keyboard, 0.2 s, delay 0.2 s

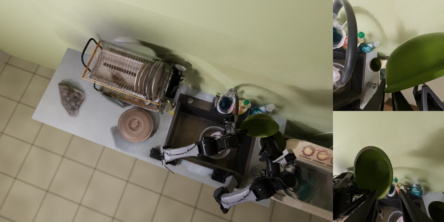R 499 1000 74, 4 7 100, 94 33 -6, 47. L 397 1053 135, 84 36 42, 48 -84 -24, 14. Camera 1535, 0 97 22, 100 0 0

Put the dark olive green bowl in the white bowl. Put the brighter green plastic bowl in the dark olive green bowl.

R> d1 f2 w11 L> x14
